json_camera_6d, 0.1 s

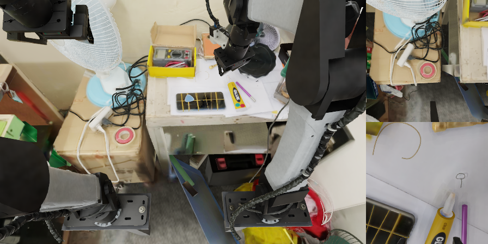R 140 -164 644, -4 34 94, 88 -43 19, 40. L -237 -168 411, -1 9 100, 100 -1 1, 93. Camera 550, -1 -53 -85
{"right": {"position": [0.140, -0.164, 0.644], "rotation": [-0.465, -0.838, 0.285, 0.884, -0.425, 0.193], "gripper": 0.040}, "left": {"position": [-0.237, -0.168, 0.411], "rotation": [-0.013, -0.996, 0.091, 1.000, -0.013, 0.008], "gripper": 0.093}}

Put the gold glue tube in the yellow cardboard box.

{"right": {"position": [0.167, -0.144, 0.653], "rotation": [-0.263, -0.889, 0.376, 0.965, -0.249, 0.086], "gripper": 0.041}, "left": {"position": [-0.236, -0.168, 0.411], "rotation": [-0.013, -0.996, 0.091, 1.000, -0.012, 0.008], "gripper": 0.093}}
